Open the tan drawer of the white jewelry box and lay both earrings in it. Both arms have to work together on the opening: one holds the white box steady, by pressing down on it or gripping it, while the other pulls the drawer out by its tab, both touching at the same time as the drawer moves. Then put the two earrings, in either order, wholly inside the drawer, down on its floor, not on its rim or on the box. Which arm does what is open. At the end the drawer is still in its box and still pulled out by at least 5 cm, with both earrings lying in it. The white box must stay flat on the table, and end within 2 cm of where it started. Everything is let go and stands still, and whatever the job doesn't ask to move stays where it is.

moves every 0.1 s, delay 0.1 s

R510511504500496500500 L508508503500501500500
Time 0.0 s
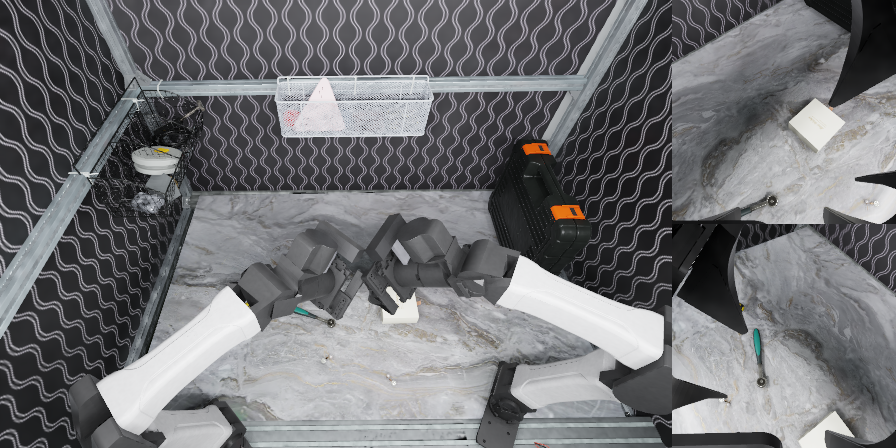C551 R518665339439568541554498584072 L497666338549569554573502432071

R520522508499492499500 L516516506500502499500
R536541513499485498486 L529530510501504498486
R552559517498480494486 L536543513500505499486
R560570516497475492485 L537552514499505500485
R557567511498470494495 L537553516499504500495
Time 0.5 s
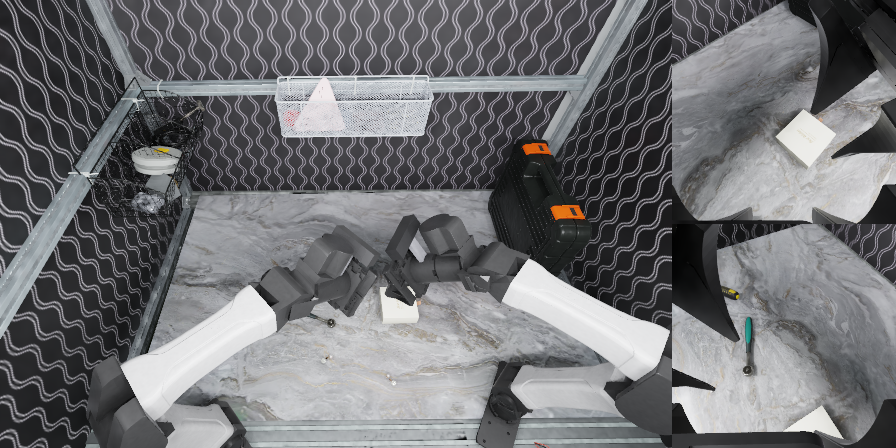C551 R529676346435568534546499589053 L507673341554566552569501427052

R551562508499467497484 L535549516500504499484
R548562506498466498500 L533544516501504498500
R542557501498469498488 L527538514501503499488
R538550494497472498500 L522535512501502499500
R529538488497477499493 L515530509500501500493
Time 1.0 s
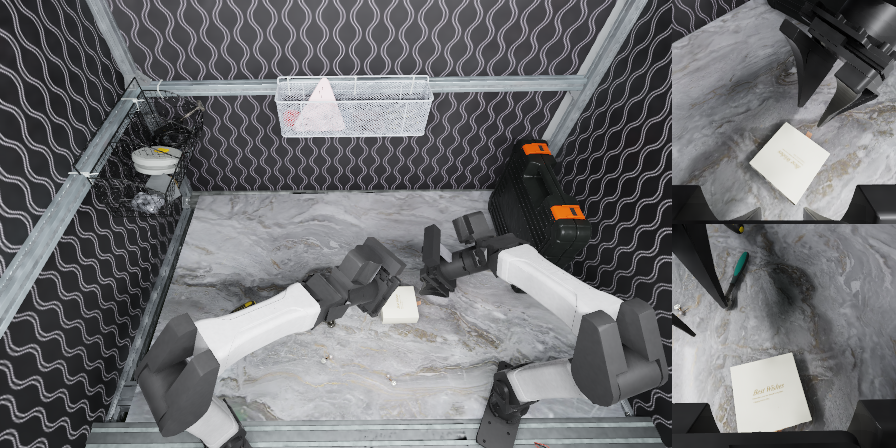C551 R552700358431571512517499599027 L524690347561563548563499423026

R523529487497481499500 L509527506500501501500
R514517485497487500500 L501522503499500503500
R509508486497492500500 L495518501499500504500
R506502487496496500500 L491517499498499505500
R505502487495498500500 L489517499497499506500
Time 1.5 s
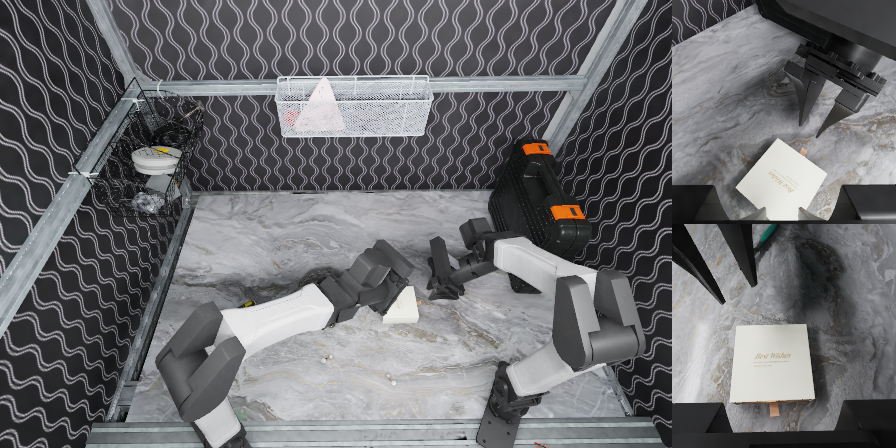C551 R556707358430571502500497600027 L530692349564559549562498421027

R506502488494500499500 L488518498497499506500
R506502488494500499500 L488519498497499506500
R505502489494500499500 L488518498497499506500
R504502491496500499500 L490515498497499506500
R502501494 L492510498498499504500
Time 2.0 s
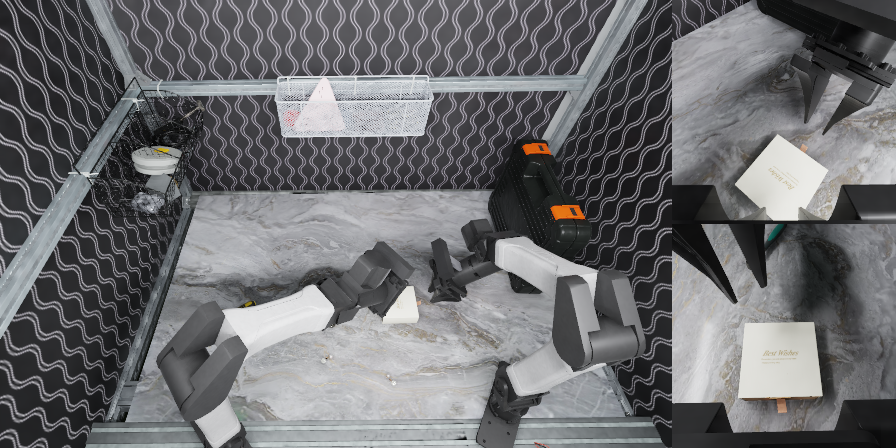C551 R557707355430571499499500600027 L529695349563561548561499421027

R501501497 L494505499
L497502500
L498499501
L499498501
L500498501
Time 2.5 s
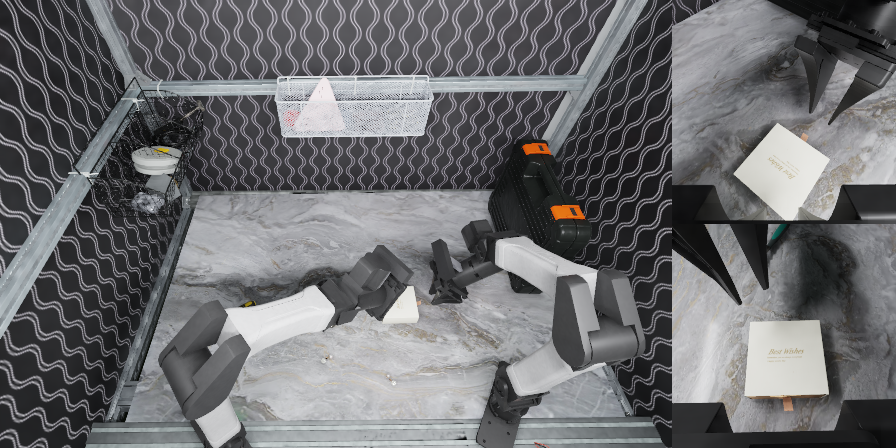C551 R557707354430571498499502600027 L527697348561564547561499421027

L500497502
L500498501
L500497501
L500498501
L500498501
L500498501
L500498501
R496508502 L508506510
R493515503 L515514517
R493514502 L516514517
R491516503 L518514518
R490515503 L519508517503501497500
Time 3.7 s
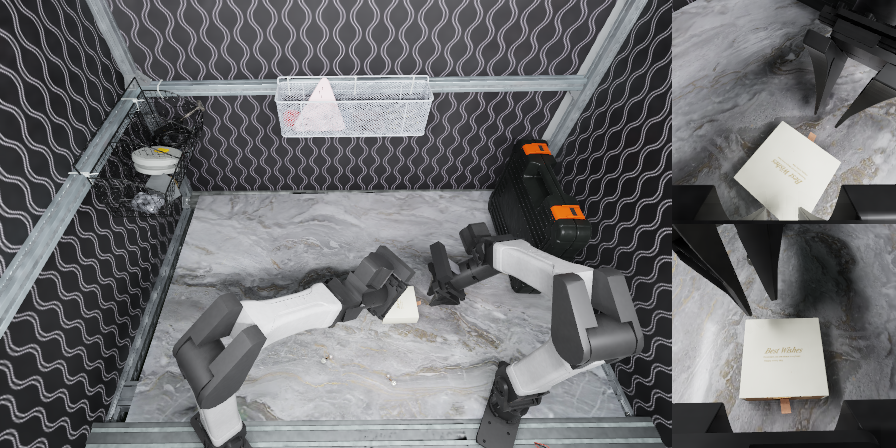C551 R556710355430571499500501600027 L528704351558568546563499422027

R490515504 L521504518504501496500
R491514502 L518504515503501496500
R491513503 L514505510503501496500
R492512502 L510504508503501496500
R492512501 L509504506503501496500
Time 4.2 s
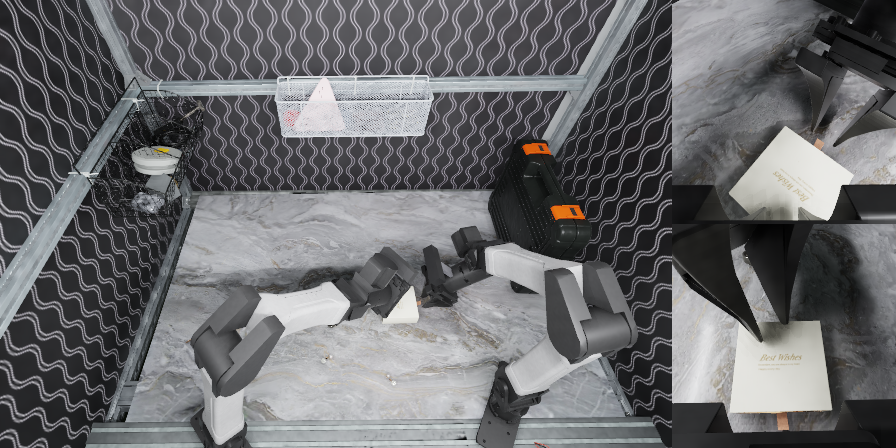C551 R552714356429571499499500600027 L532708354559566547563499422027

R494511500 L506507504502501498500
R496508500 L504512501
R498506500 L502515500
R500505500 L502515499
R500505499 L502512500
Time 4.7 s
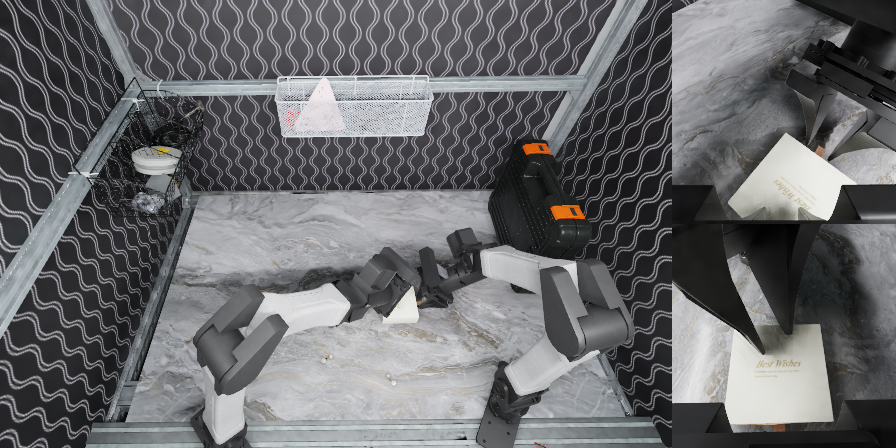C551 R551716356429570500500500600027 L532709355560564548563500422027

R500505498 L503509501
R500505498 L504506501
R500503499 L504506501
L503506500
L503507500
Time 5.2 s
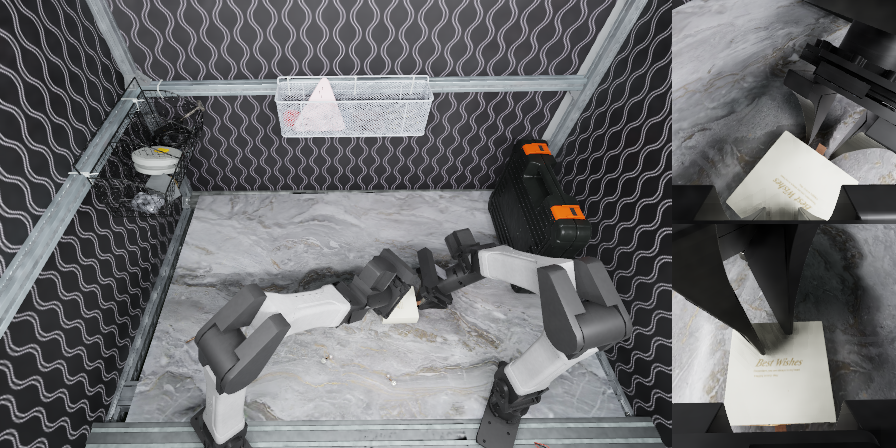C551 R551717356430572499500501600027 L533710355560564548562500422027

L502506499
L501505499
L500505498
L499505497
L498505497
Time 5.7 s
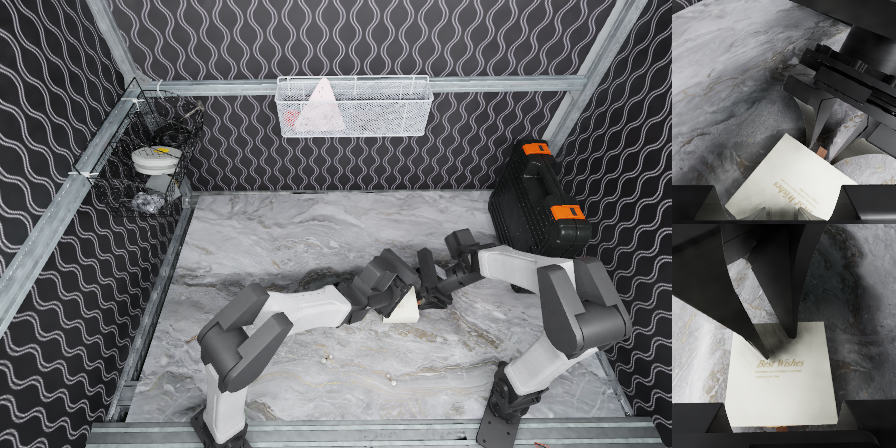C551 R551717356430572499500501600027 L533710356561563549562500422027

L498505497
L498504498
L498505498
L498504498
L498504498
L497504498
R500500500499499501473 L497504498
R500500500499499500473 L498504498
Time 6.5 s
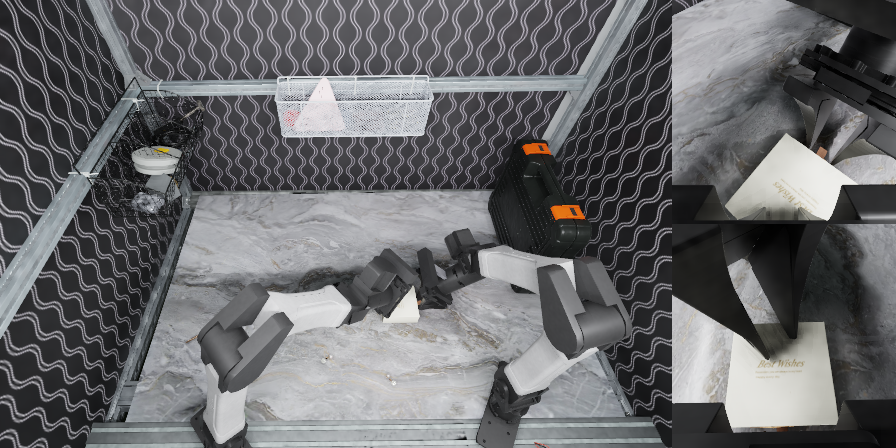C551 R551717356430572499500501600021 L533710356561562549562500422027

R500499500500499501486 L498504498
R500499501500500500493 L498504498
R500499501500500500493 L497504498
R500499501500500500493 L498504498
R511499501 L498504498
R522499501 L498504498
R531499500 L498504498
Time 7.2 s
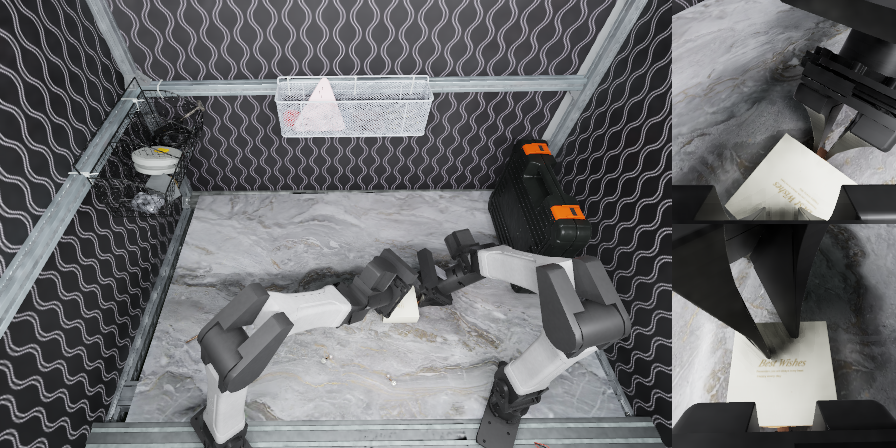C551 R553717356430571498499502600008 L533710356561562549562500422027

R535499500 L498503498
R535498500 L498504498
R535498500 L498503498
R528498500 L498503498
R522498500 L498503499
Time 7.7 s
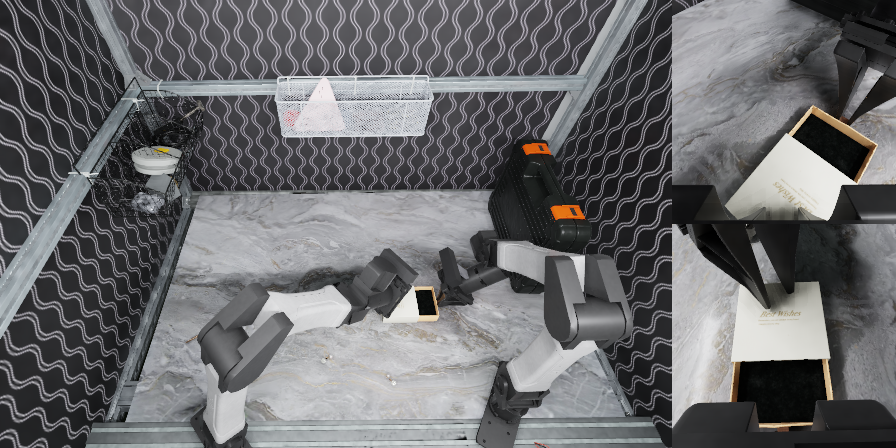C551 R565717356430571498500503600008 L533710356561562549562500422027

R512498500 L498503499
R506498500 L498503498
R503498500501499500525 L498503498
R502498501501499500525 L498503499
R502498501501499500522 L498503499
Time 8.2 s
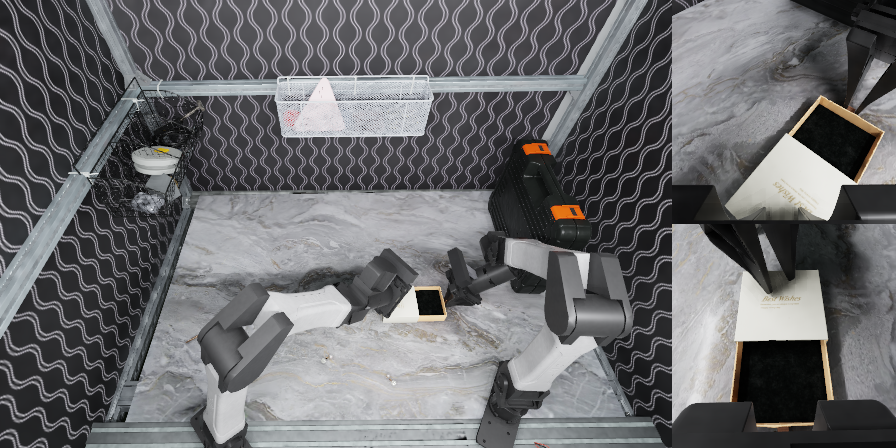C551 R569717355429571497499503600032 L533710356561562549562500422027

R502498502 L498503498
R502498503 L498503498
R501498503 L498503499
R501498503 L498503499
R500499502 L498503498
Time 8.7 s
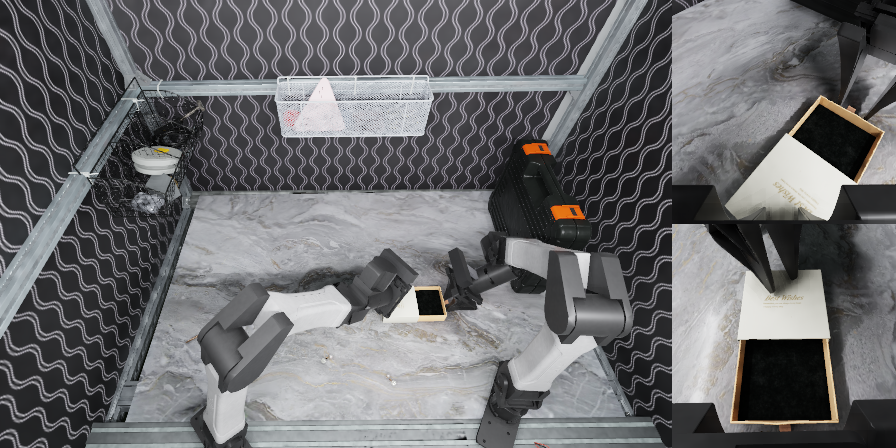C551 R569717356429571497498502600033 L533710356561562549562500422027

R507497501 L500498499
R513495500 L501493501
R514487500 L502487502
R510481498 L502481502
R504472496 L503469502
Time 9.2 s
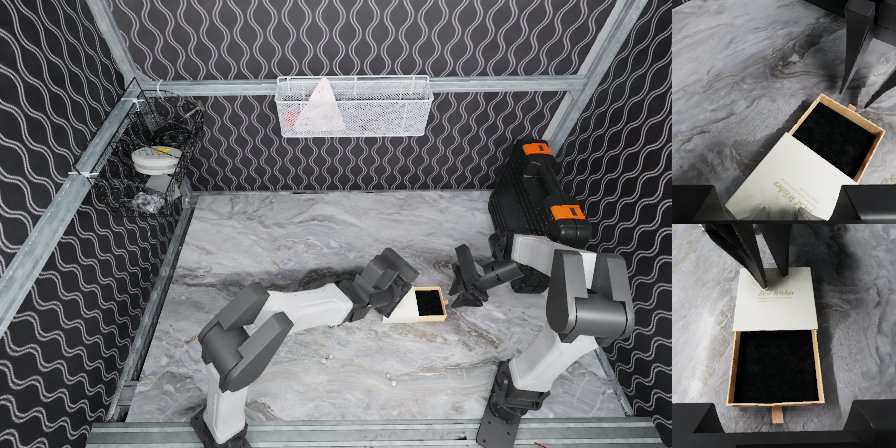C551 R573714357429571500500500600033 L533710355559565547562500422027

R502464494 L505456504502500497500
R501471494 L507457505503500495500
R501482493 L509458508506500492500
R500495491 L513457510508501489500
R500499492 L515457512509501489500
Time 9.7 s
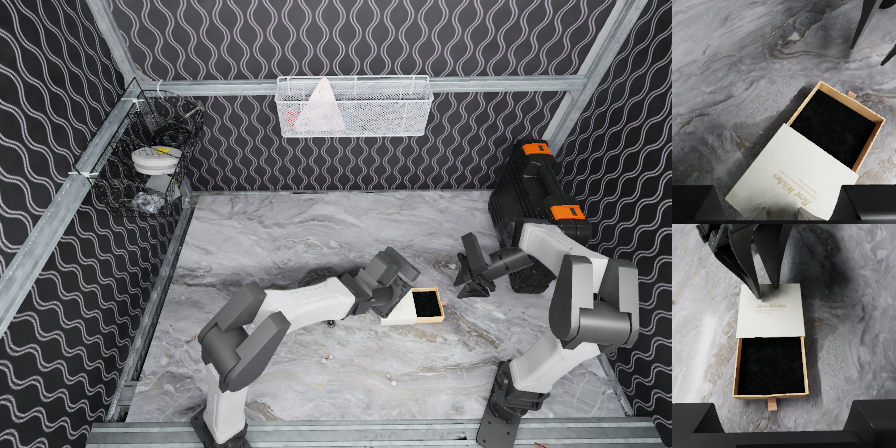C551 R574705358429570499498500600033 L530710353554573542562500422027

R501499495 L516457512509500488500
R501500496 L516457513509500488500
R501500497 L517458514509500488500
R501500498 L518460515510500488500
R500500498 L518466514509500489500
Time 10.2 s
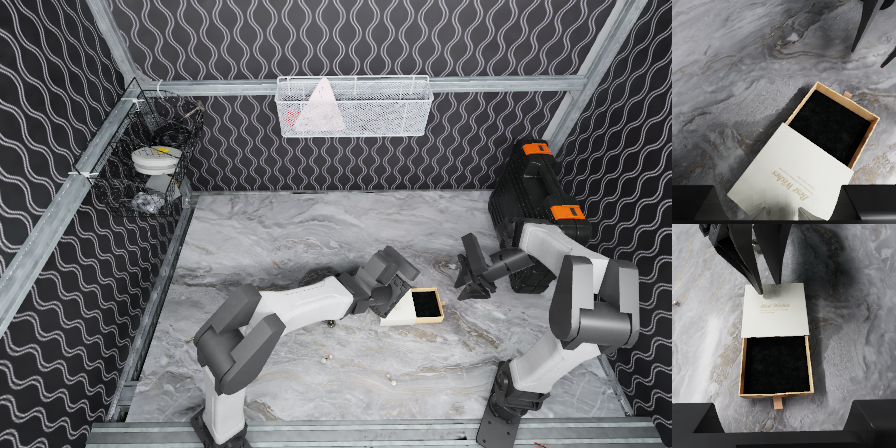C551 R574704357429571498498501600033 L530706353555572543562500422027

R500501498 L515476512507500491500
R500502498 L511486509505500493500
R500501499 L507494506503500496500
L504498504
L501500502
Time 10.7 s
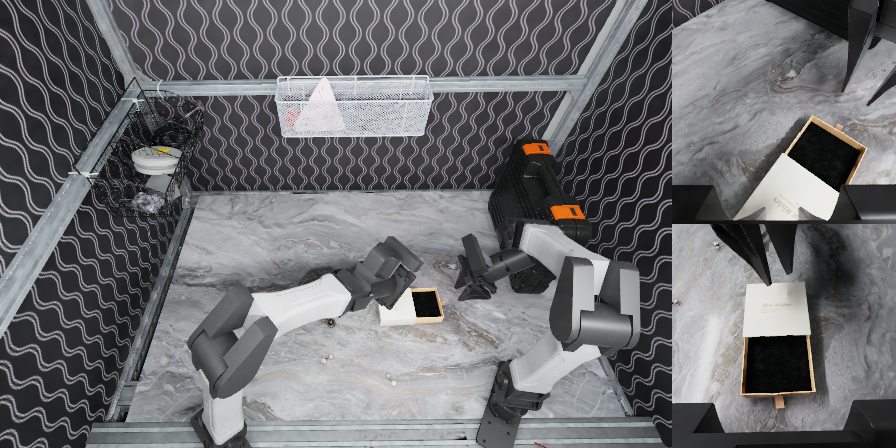C551 R574705356429571498498501600033 L534700356560564547562500421028

hold
L499503500
L499503500
L499503500
L499503500
L499503500
L499503499
L499503499
L499503499
R489500488499503495500 L481501503496496503500
R478501476498506491500 L463499507493491506500
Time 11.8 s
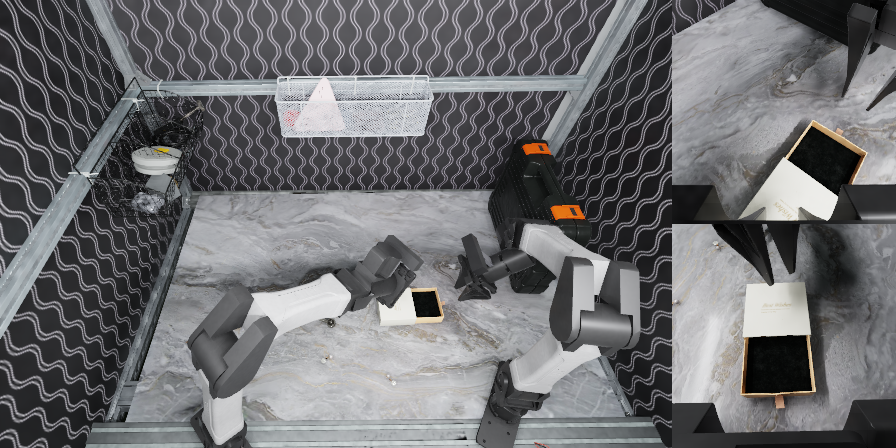C551 R574705356430571498499501600033 L534699356561564548562499422028

R460501456496512483500 L434495511487484510500
R448500446495517478500 L414488513484480513500
R445504443495523474500 L405482513482477514500
R447508446495530473500 L404482510481477515500
R450513449495535472500 L413489502481480515500
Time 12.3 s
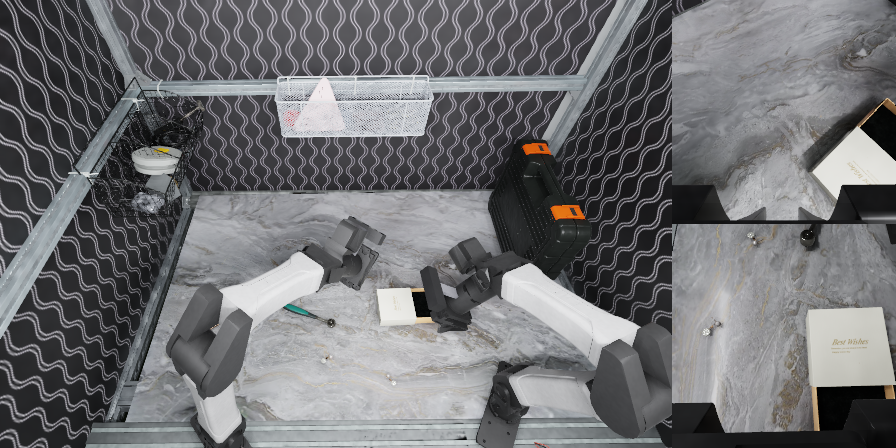C551 R552704330452588496500505600033 L504695367539578550581497442028

R449515449496538472500 L421495495480483515500
R453513455499537475500 L439499489483488513500
R453507466503535480500 L454501488485492511500
R462502477504530487500 L473506488489496508500
R472502482503524490500 L485509489492499506500
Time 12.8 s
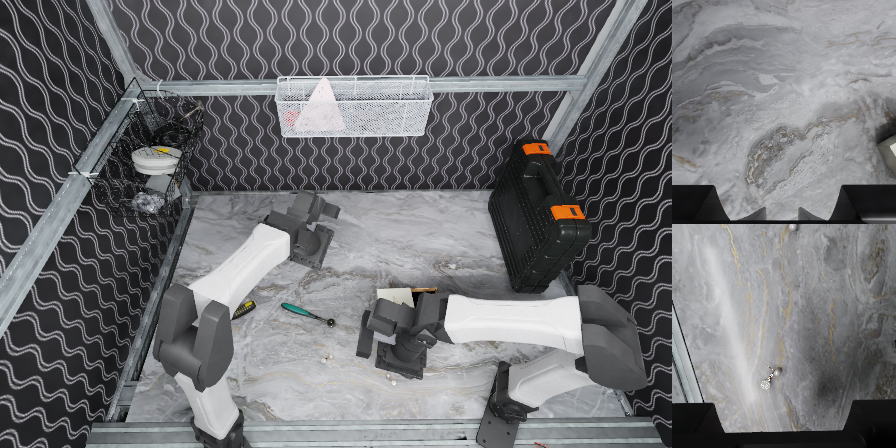C551 R533710309485599501527503596033 L481690369522588542591497459028

R488501489501517494500 L493510490494501505500
R496500494501511496500 L495508493496501504500
R500500497500506498500 L496507495497501504500
R499499498500503499500 L497507496497501504500
R497500498 L497506497498501503500
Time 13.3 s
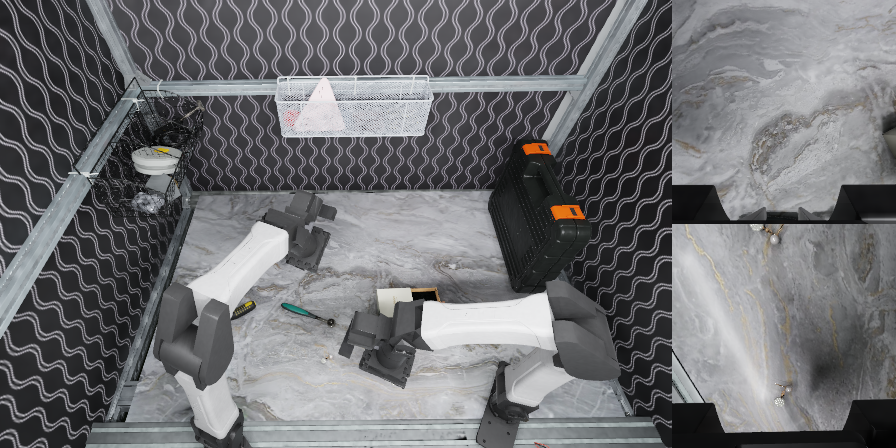C551 R531710307490599504540500592033 L480692367519590538591498459028

R496500498 L498503499
R496500498
R497500499
hold
hold
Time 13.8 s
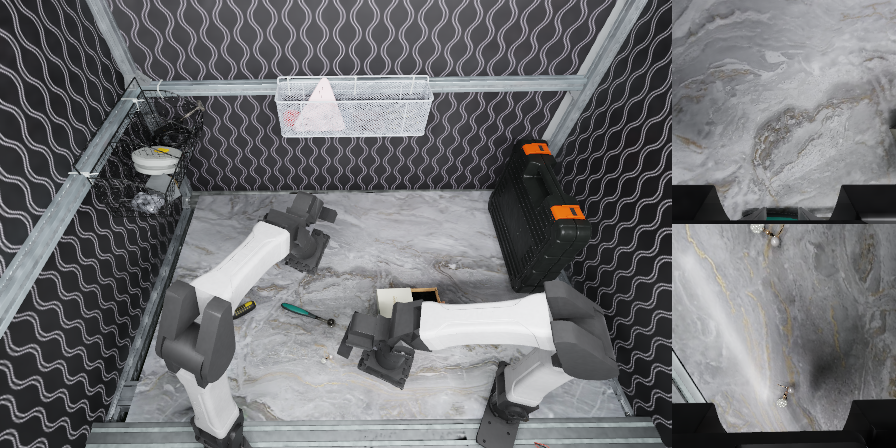C551 R530710307491599504541500591033 L479693367518591537591499459028

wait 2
R498509500
R497516501
R496519501
R498520501
R500519500
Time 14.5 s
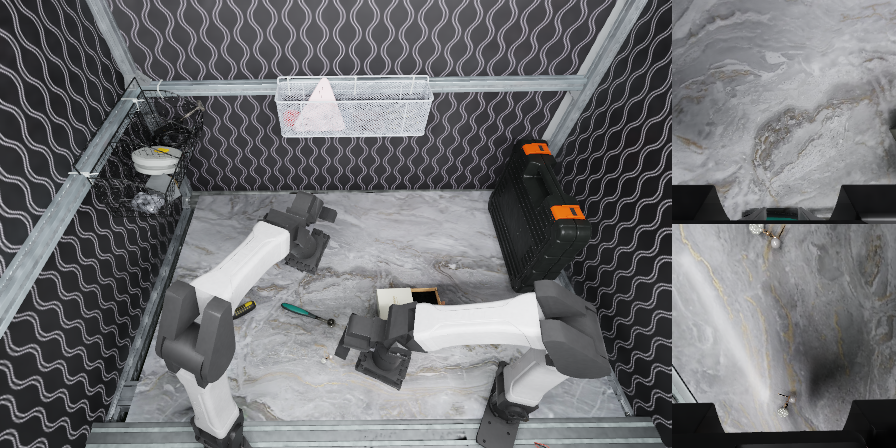C551 R529713307491600504541500591033 L479693367518591537591499459028

R501514500
R501513500
R501513500
R502513500
R503514499
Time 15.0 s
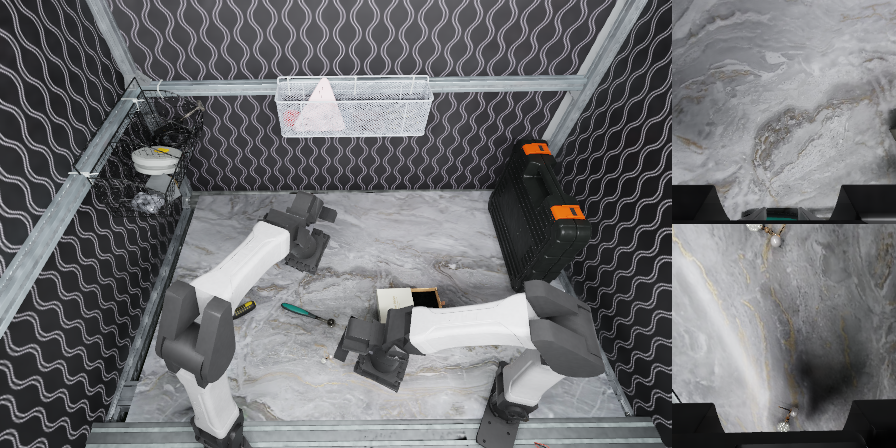C551 R528717307490599504541500591033 L479693367518591537591499459028

R503514499
R503513499
R503511499
R503508499
R503506499
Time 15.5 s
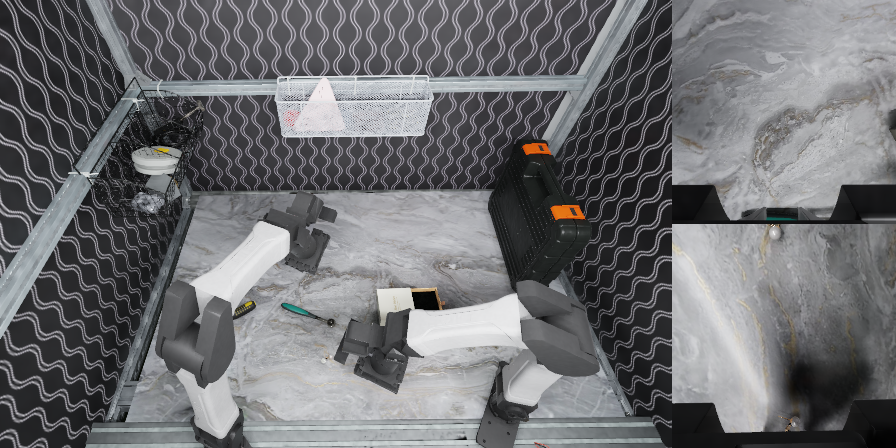C551 R528720307490599504541500591033 L479693367518591537591499459028

R504506499
R505506499
R504504499
R503503499
R503503499
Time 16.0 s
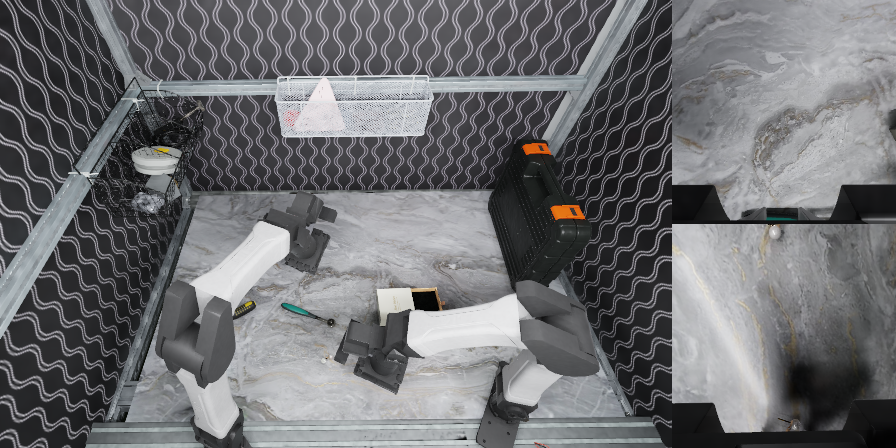C551 R528720307490599504541500591033 L479693367518591537591499459028

R503503499
R503503499
R503503499
R503503499
R503503499
R503503499
R503503499
R503503499
R503503499500500499468
R503503499500500499468
R503503499500500499481
R504503498499500498493
R504503498499500498493
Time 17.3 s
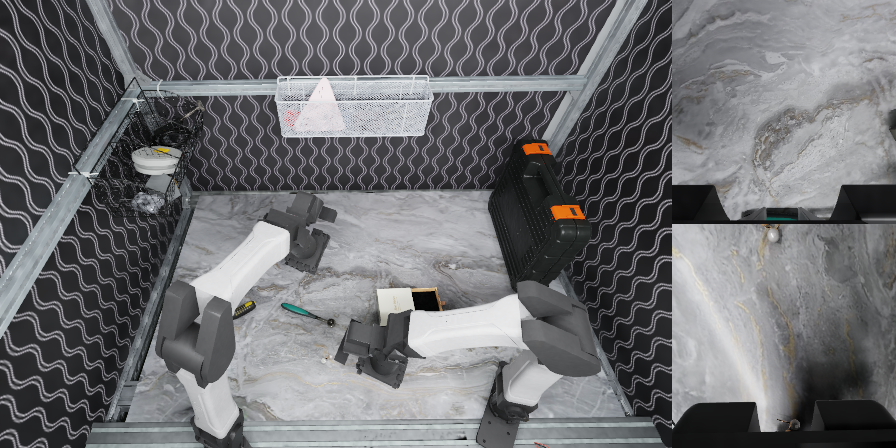C551 R528720308489599505541499591008 L479693367518591537591499459028

R504503498499500498493
R504487498
R504471498
R504455498
R499442499
R497452500
R501470498
R507486497
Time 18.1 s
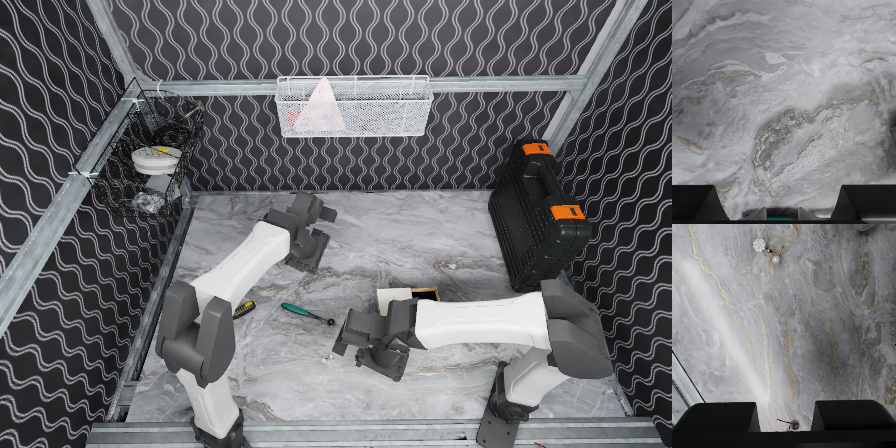C551 R527707308489599505541499591008 L479693367518591537591499459028

R507491497
R502491498
R500491499
R498491500
R497492500
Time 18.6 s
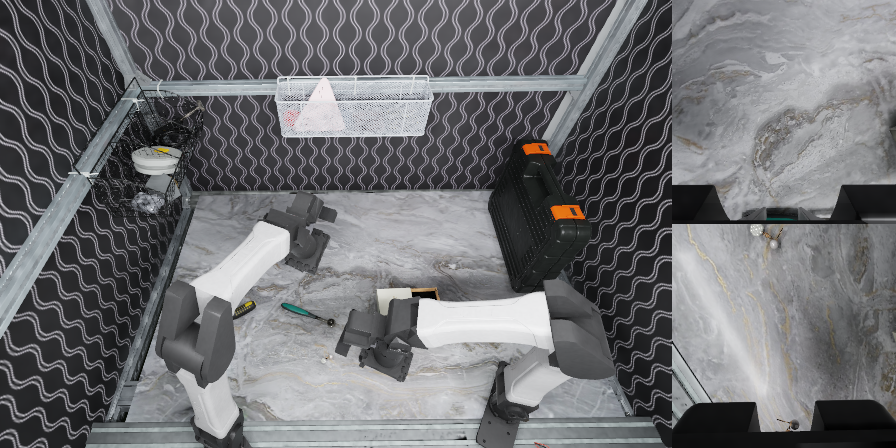C551 R530707307493600504541499591008 L479693367518591537591499459028

R497494501
R498497501
R498499500
hold
hold
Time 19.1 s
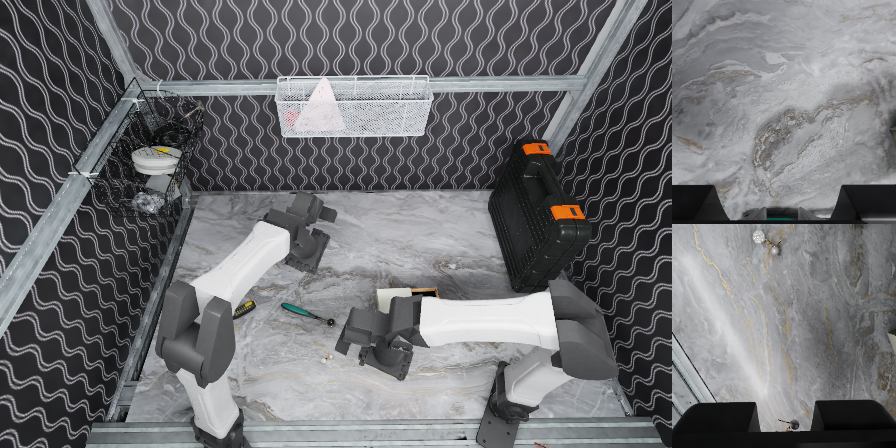C551 R529705307492600505541499591008 L479693367518591537591499459028

R507500514500505501493
R514500527500511501493
R527501548500519501493
R539503562500524499493
R546506568500526498493
R546507568499525498493
R543507563499523498493
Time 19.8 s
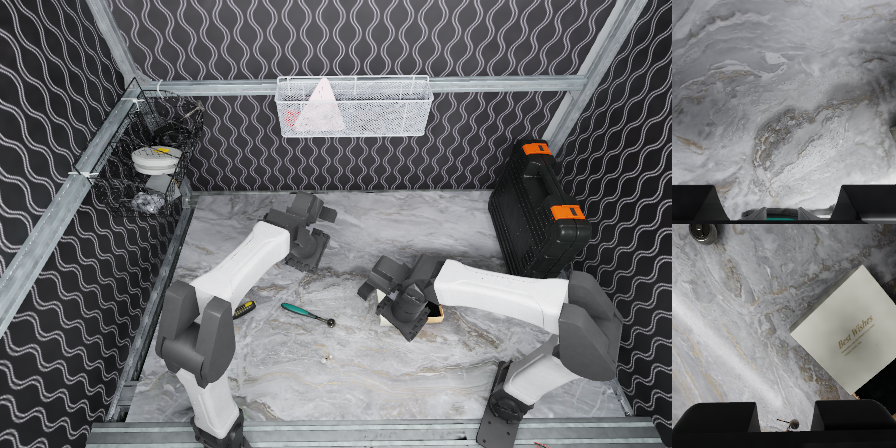C551 R543703333492599509573500569008 L479693367518591537591499459028

R538507561498521499493
R529506553499517499493
R524506546499515500493
R516512530499509500493
R509518518498504500493
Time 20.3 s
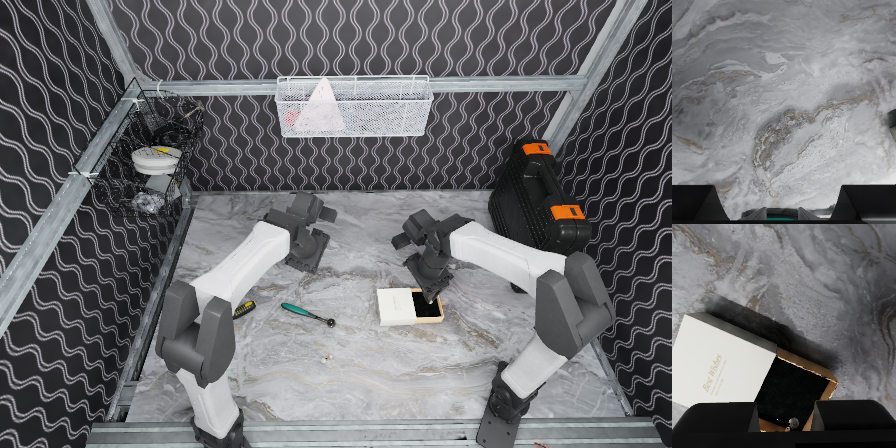C551 R556704354496599511590499544008 L479693367518591537591499459028

R504523508
R501526504
R500527501
R502529499
R502524498
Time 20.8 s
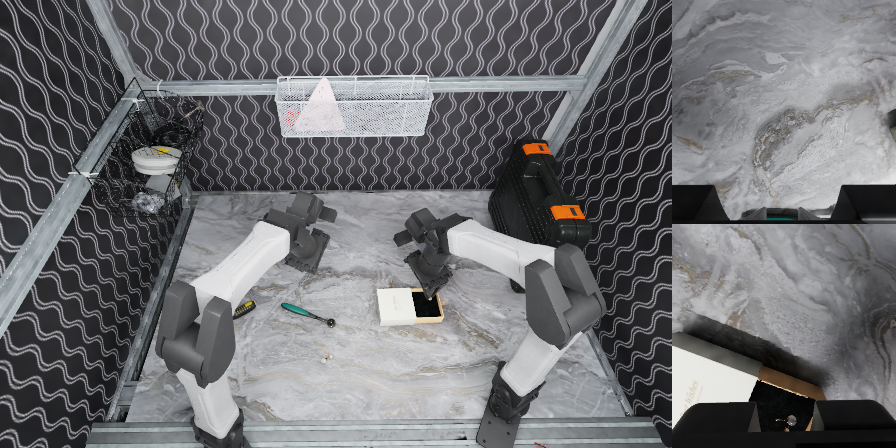C551 R556710356496599511590499543008 L479693367518591537591499459028

R502518499
R502513499
R502511499
R503511497
R503511497
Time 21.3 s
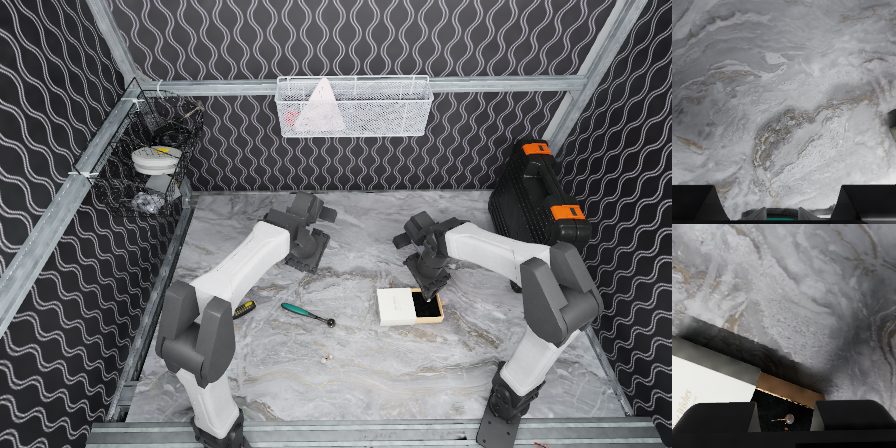C551 R556712357495599512590499543008 L479693367518591537591499459028

R503510497
R502507497
R501503499
hold
hold
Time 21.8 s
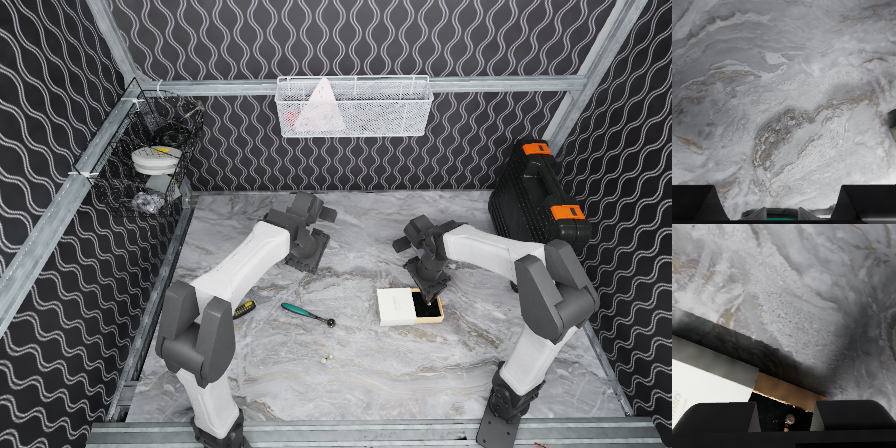C551 R556714356496599509590500544008 L479693367518591537591499459028

hold
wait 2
R500500500500500500514
R500500500500500500513
R500500500500500500512
hold
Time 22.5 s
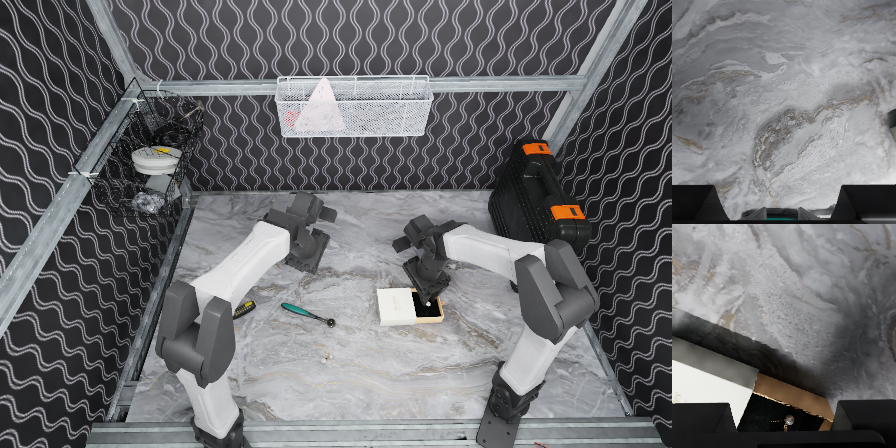C551 R556714356495599509590500544022 L479693367518591537591499459028

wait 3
R500488500
R500476500
R487466493500492500500
R473459488502483500500
R455468477502471501505
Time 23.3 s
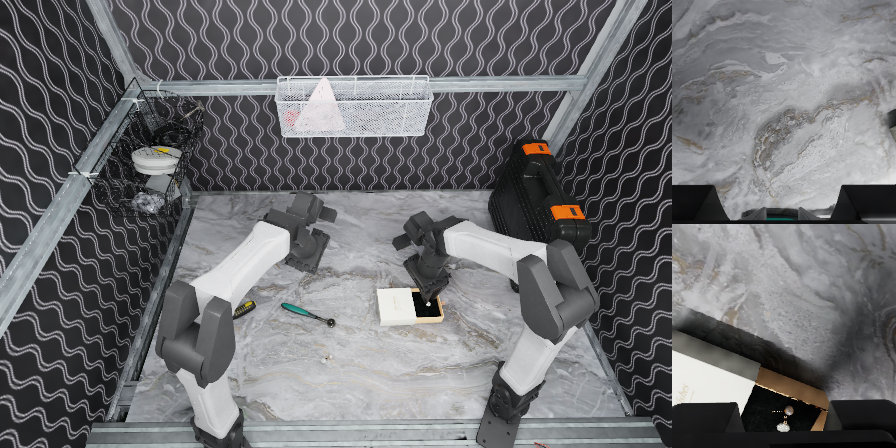C551 R554709355496600508588500548019 L479693367518591537591499459028

R443480467501462500505
R440490463500458500505
R440495464500458500500
R439499467500457500500
R438501468500457500500
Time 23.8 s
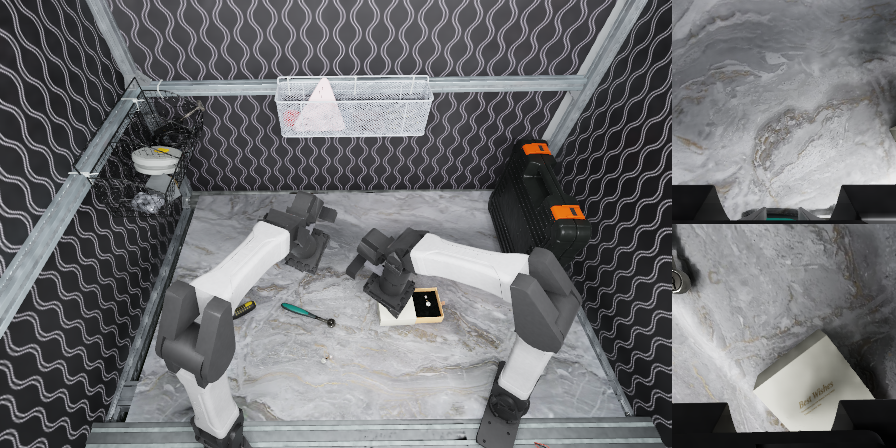C551 R529706341491599505549500587025 L479693367518591537591499459028

R437501469500456500500
R437502469500456500500
R439503469500456500500
R441504468500457500500
R449503471500461499500
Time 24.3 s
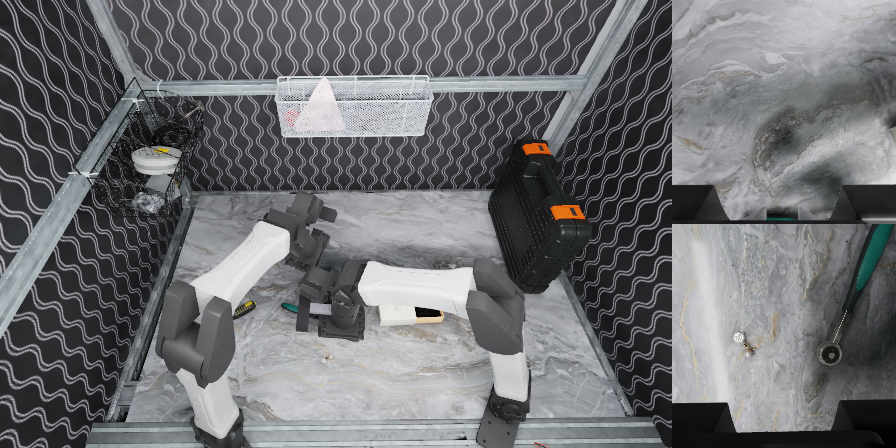C551 R502709328489599499493500600025 L479693367518591537591499459028

R456502475500465499500
R469500481500473498500
R478499486500479498500
R490498491500486498500
R497498495500492498500
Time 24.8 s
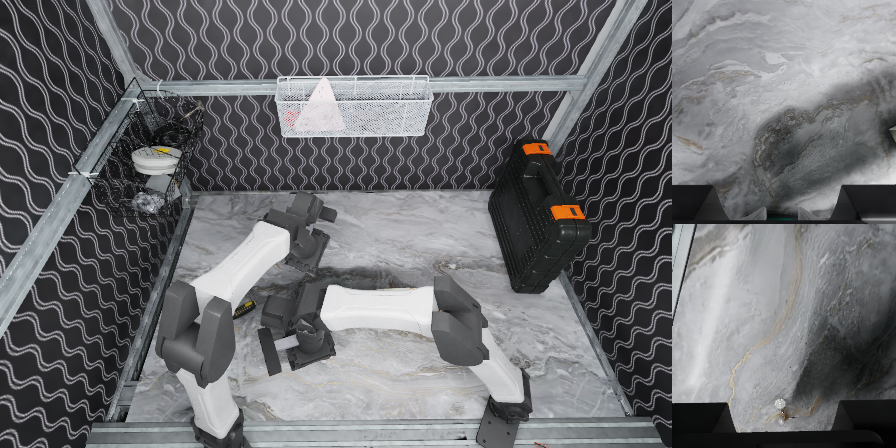C551 R488711321489599495460500592025 L479693367518591537591499459028

R501498496500496498500
R500498497500497499500
R499498497
R499498497
R499498497
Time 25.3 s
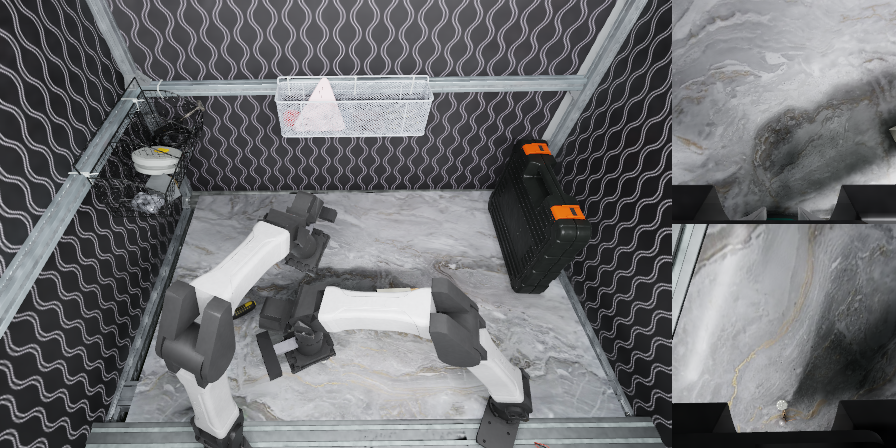C551 R489710321490599495458501591025 L479693367518591537591499459028

R499498497
R499499498
hold
hold
hold
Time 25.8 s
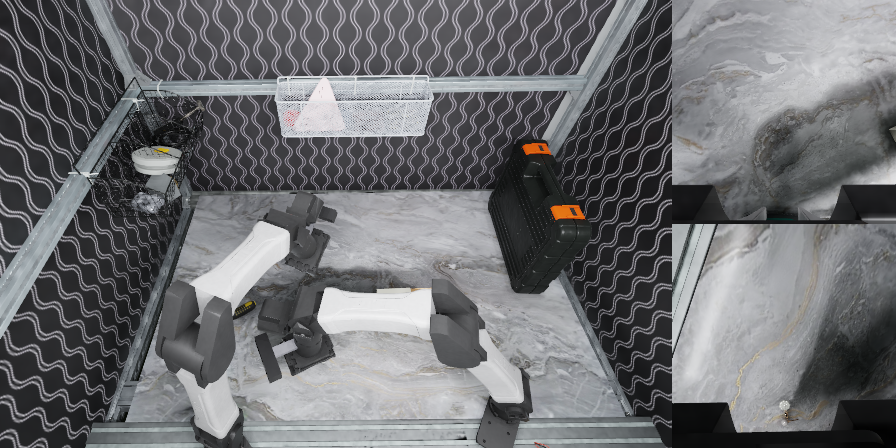C551 R488710320491599495457501590025 L479693367518591537591499459028

hold
R500509501
R500517502
R501520502
R502523502
R501521502
R499515502
R498513502
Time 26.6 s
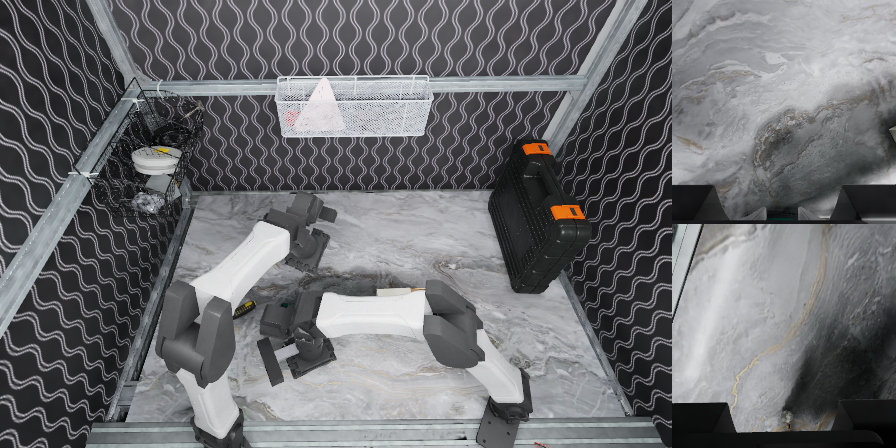C551 R489715320492600495456501590025 L479693367518591537591499459028

R499512502
R500513502
R502514502
R502515502
R502514502
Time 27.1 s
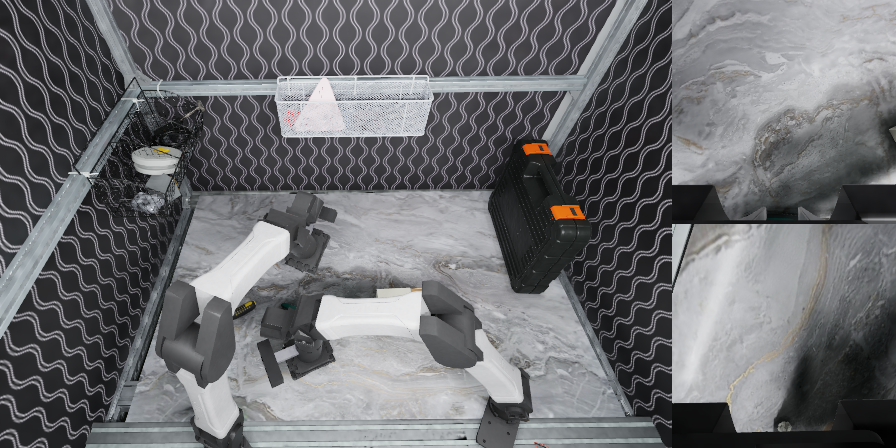C551 R488719320491599495456501590025 L479693367518591537591499459028

R501511501
R501508501
R501506501
R502506502
R503506502
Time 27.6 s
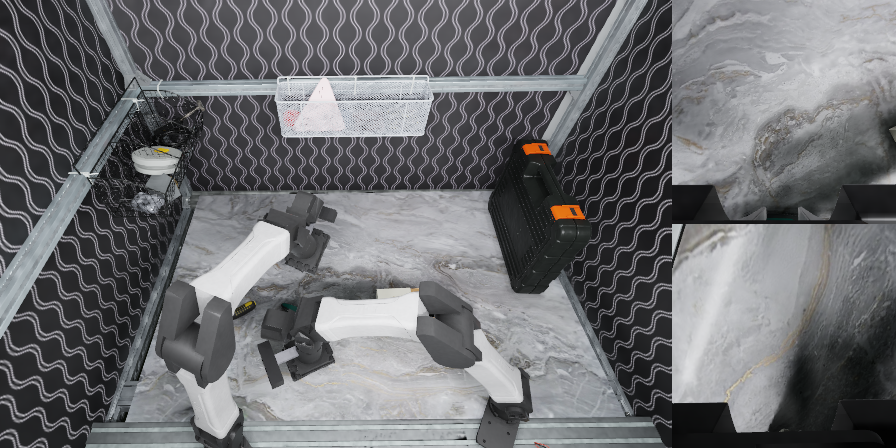C551 R488720320490599495456500590025 L479693367518591537591499459028

R502505501
R502504500
R502504500
R502504500
R502504500
R502504500
R502504500
R502504500
R502504500
R502504500
R502504500500501499476
R502504500500501499476
R503504498499501499488
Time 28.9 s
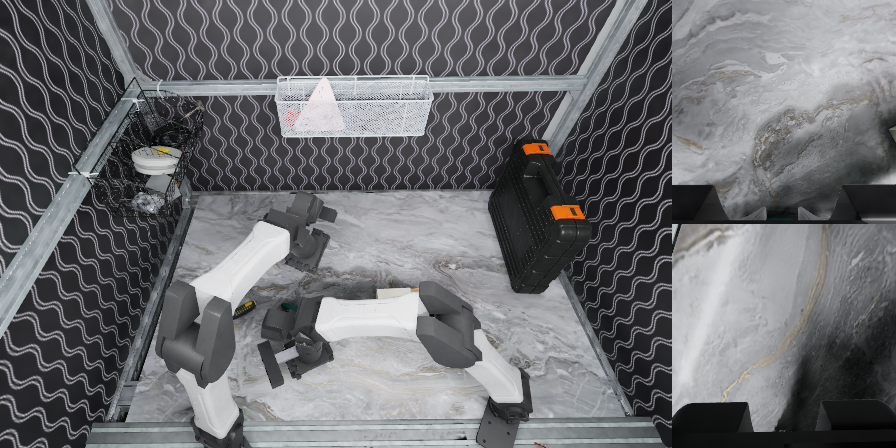C551 R488720321490599496456499590010 L479693367518591537591499459028

R503504498499501498493
R503504498499501498493
R503504498499501498493
R503488499
R503473499
R503458499
R500446500
R502457499
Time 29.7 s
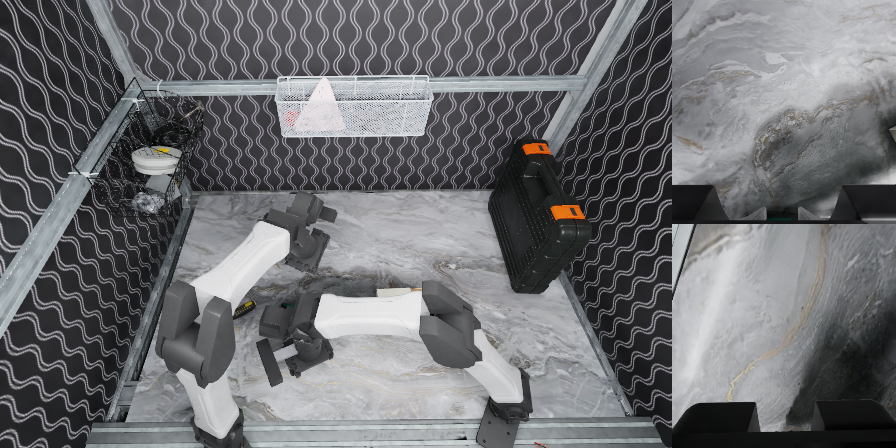C551 R487713321491599495456500590008 L479693367518591537591499459028

R506472499
R509484498
R507486499
R503486499
R501486500
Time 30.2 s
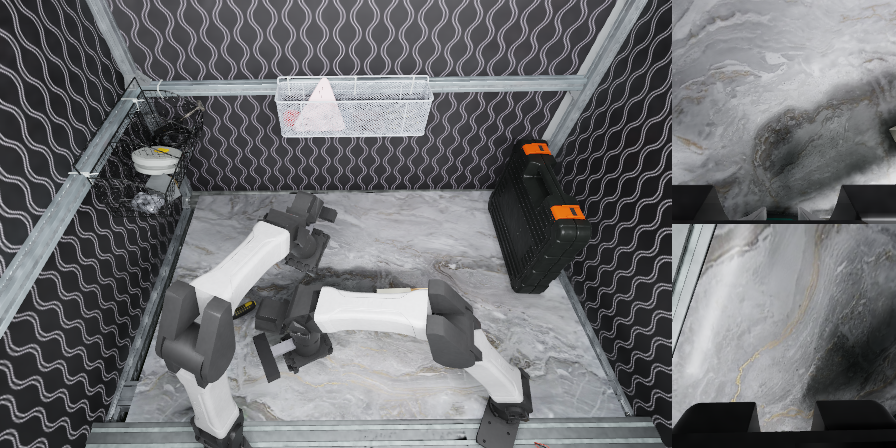C551 R488709320494600494456502590008 L479693367518591537591499459028

R499486500
R498487500500501503493
R497489500500501503493
R498492500
R498496500
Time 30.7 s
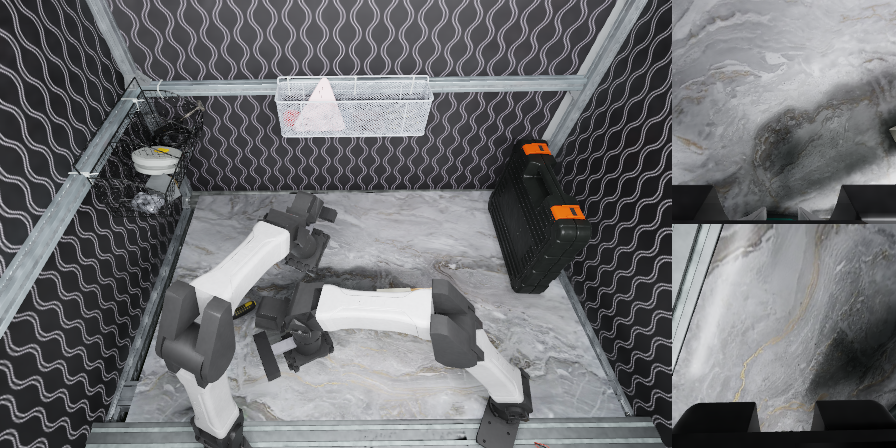C551 R488706320492600494456502590008 L479693367518591537591499459028

hold
hold
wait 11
R514501507500504500493
R527501514500507500493
R550501525500514500493
